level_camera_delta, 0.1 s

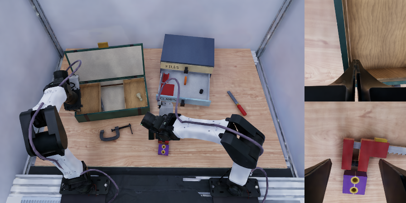R 40 924 390, 2 85 52, 100 -1 -1, 78. L -360 911 517, -1 92 38, 99 -4 11, 0. Camera 974, -1 85 52, 100 1 0

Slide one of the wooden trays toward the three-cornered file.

R500512495501510500501 L526501507501498503500
